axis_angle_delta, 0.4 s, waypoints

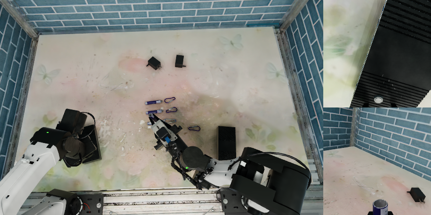R 259 17 165, 81 59 4, 57 -79 21, 12. L 171 265 47, 0 0 -100, 56 -83 0, 19. Camera 52 -13 828, 35 0 -94, -3 -100 -2

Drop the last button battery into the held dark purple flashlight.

right position: -0.1 0.1 -0.1; rotation: -0.55 0.72 0.43 0.3; gripper: 0.0
left position: -0.1 0.0 -0.7; rotation: -0.33 -0.55 -0.77 0.6; gripper: 2.0
